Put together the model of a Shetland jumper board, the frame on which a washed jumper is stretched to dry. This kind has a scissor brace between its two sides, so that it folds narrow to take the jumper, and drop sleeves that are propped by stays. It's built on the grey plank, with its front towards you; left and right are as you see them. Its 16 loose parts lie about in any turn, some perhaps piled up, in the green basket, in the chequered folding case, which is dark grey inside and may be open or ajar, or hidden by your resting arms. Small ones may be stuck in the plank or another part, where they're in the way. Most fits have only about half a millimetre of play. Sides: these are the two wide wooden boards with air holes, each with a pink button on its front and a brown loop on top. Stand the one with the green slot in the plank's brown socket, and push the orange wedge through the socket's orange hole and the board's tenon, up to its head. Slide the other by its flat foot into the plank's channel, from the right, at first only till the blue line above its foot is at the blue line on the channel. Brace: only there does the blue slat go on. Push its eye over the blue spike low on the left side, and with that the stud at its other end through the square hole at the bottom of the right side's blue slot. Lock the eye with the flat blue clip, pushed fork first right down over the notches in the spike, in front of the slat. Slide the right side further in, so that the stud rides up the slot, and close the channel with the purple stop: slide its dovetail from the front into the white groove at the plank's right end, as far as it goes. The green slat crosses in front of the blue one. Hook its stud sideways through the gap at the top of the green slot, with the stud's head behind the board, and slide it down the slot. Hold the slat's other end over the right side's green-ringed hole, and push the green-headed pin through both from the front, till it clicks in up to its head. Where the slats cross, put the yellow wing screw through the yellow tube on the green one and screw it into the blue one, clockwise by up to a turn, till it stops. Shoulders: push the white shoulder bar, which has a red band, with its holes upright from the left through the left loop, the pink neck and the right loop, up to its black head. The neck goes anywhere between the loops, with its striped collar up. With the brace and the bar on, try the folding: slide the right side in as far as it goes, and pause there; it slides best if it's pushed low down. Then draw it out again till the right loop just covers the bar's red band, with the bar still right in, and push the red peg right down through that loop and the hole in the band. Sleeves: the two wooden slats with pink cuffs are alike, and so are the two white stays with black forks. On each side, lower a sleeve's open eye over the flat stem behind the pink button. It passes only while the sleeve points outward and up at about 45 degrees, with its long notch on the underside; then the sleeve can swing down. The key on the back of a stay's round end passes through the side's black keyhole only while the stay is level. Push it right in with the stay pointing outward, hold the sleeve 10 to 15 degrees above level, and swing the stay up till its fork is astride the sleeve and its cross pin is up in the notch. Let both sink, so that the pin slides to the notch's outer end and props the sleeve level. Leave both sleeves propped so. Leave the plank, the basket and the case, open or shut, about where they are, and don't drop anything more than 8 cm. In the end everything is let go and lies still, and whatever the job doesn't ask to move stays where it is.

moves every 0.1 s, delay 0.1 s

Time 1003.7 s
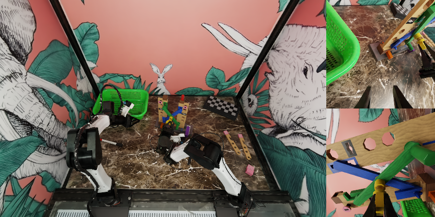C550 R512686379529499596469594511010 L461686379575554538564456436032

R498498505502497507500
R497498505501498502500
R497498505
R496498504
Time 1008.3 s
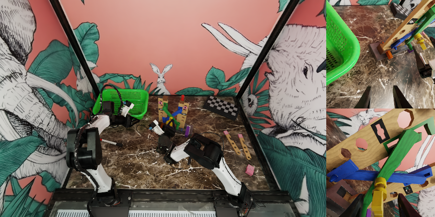C550 R513686380529496595544412483050 L461686379575554538564456436032

R494497498500497497488
R494497498501497499488
R494498498501497501488
R495498498501498502488
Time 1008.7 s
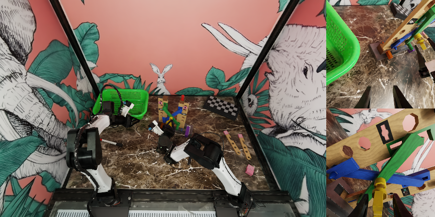C550 R512686379529496596538409484034 L461686379575554538564456436032

R496499499501498502488
R498500500501499501488
R499500500500499501488
R500500500500500501490
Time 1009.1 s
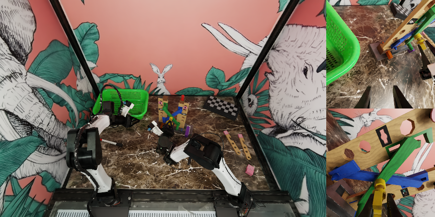C550 R511685379527495596539409484016 L461686379575554538564456436032

R500501500500500500492
R500501500500500500494
R500501500500500500495
R500501500500500500495
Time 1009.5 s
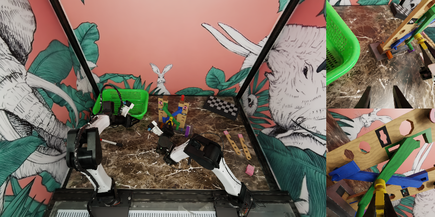C550 R511685379527495596540410484010 L461686379575554538564456436032

R501501501505499522504
R501501502511499543500
R501501502516498561500
R501501502518497569500
R501501503519497573500
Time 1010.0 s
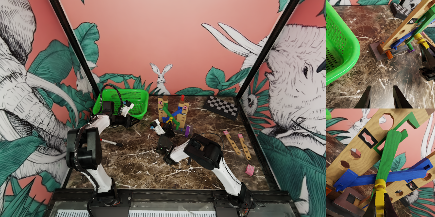C550 R511685379528495596571434476010 L461686379575554538564456436032

R501502503520497575500
R500502503520497576500
R500502504520497576500
R500502504520496576500
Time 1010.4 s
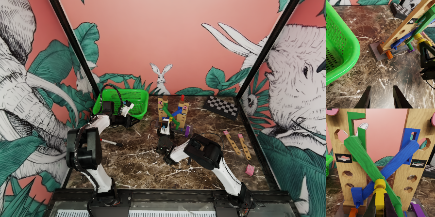C550 R511685379529496596596504471010 L461686379575554538564456436032

R500502504520496576500
R499502504520496576500
R499502504520496576500
R499502505520496576500
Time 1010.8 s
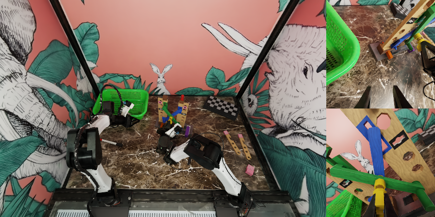C550 R511686379529497596558580484010 L461686379575554538564456436032

R499502505520496575500
R499501505520496575500
R499501505521496575500
R499500505515497554500
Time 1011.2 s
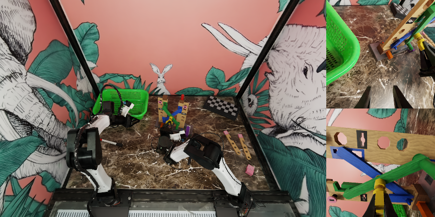C550 R511686379529498596497600503010 L461686379575554538564456436032

R499500505509497533500
R499499505504498516500
R498499505502498507500
R498499504
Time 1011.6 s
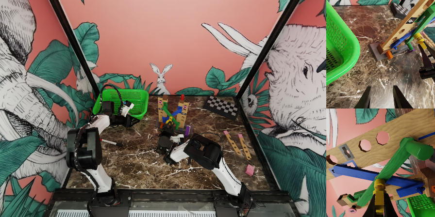C550 R511686379528499596461591513010 L461686379575554538564456436032

R498499504
R498499504
R497499503
R497499503
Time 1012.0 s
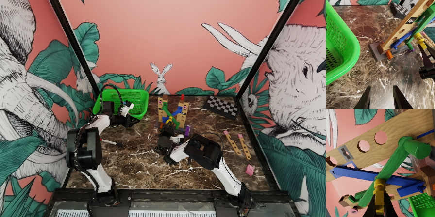C550 R511686379528499596458590514010 L461686379575554538564456436032

R497499503
R497499503
R497499503
R497499503
R499499501500499499500
R500500500500500501500
R500500500500500501540
R500500500500500501540
R504499499500503502526
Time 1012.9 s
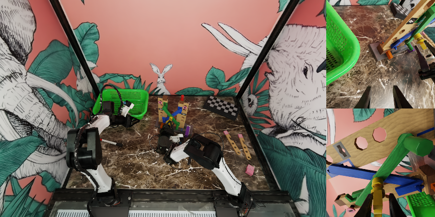C550 R509686380524499597460591511037 L461686379575554538564456436032

R508499496501506504500
R510498495501507504500
R511498495501507504500
R511499495501507504500
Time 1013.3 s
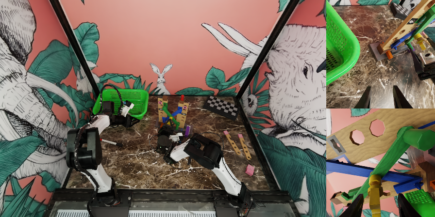C550 R508686381522499598461591510051 L461686379575554538564456436032

R510499496501506503500
R507500496495505480500
R504501497488504457500
R502502498482503438500
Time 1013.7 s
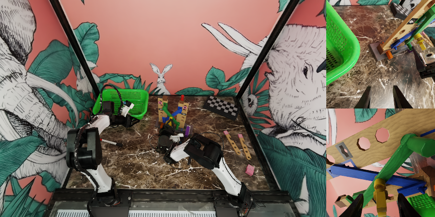C550 R511685380528498596465593512051 L461686379575554538564456436032

R500503499479503428500
R499502499478503422500
R499502499477502419500
R498502498477502418500
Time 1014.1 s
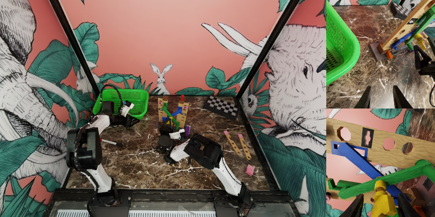C550 R512685380530498595527596494051 L461686379575554538564456436032

R498503498476502418500
R497503498476502418500
R497503498476502418500
R497503498476502417500
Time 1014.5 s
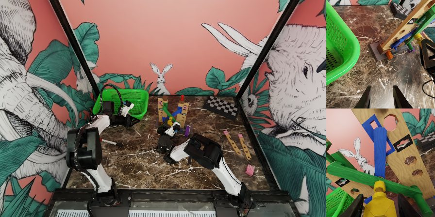C550 R512685380530497595587541474051 L461686379575554538564456436032

R496503498476502417500
R496503498477502417500
R496503497477502418500
R495503497477501419500
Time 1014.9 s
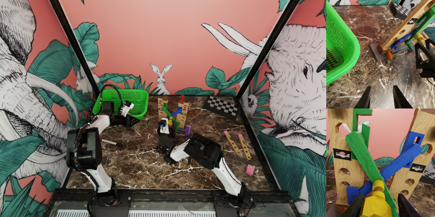C550 R512685380530495595591472470051 L461686379575554538564456436032

R495503497477501419500
R495503497483500441500
R495503497489499462500
R495503497494499480494
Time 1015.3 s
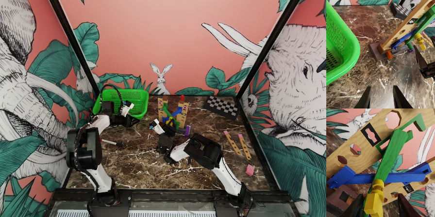C550 R512685380529495596549415481051 L461686379575554538564456436032

R495503497497498489494
R495502497498498494488
R495502497499498496488
R495502497500498498488
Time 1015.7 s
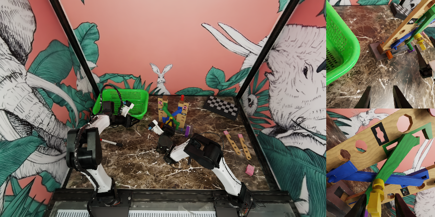C550 R512685379529495596541410483036 L461686379575554538564456436032

R497502498500498499488
R498502500500499500488
R499502500500499501488
R500502501500499501488
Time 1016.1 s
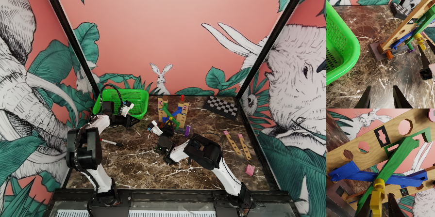C550 R511685379528495596540410484018 L461686379575554538564456436032

R500502500500499501490
R500503500500500501492
R501502500500500500494
R501502500500500500495
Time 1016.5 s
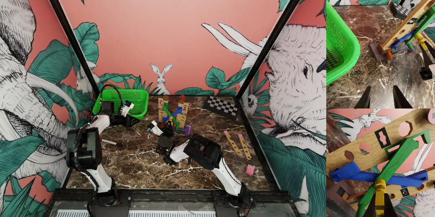C550 R511685379527495596541410484010 L461686379575554538564456436032

R501502500500500500495
R501502501506500521504
R501501502512499543500
R501501502516498560500
R501502503518497569500
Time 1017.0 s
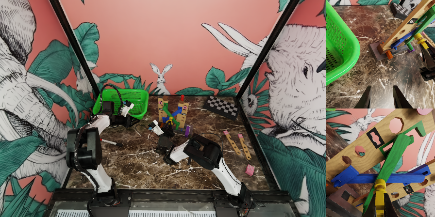C550 R511685379527495596560422479010 L461686379575554538564456436032

R501502503519497574500
R501502503520497575500
R500503503520497575500
R500503504520496575500
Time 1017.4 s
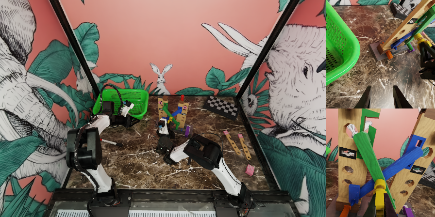C550 R511685379529495596596495471010 L461686379575554538564456436032

R499503504520496575500
R499503504520496576500
R499503504520496575500
R498503504520496575500
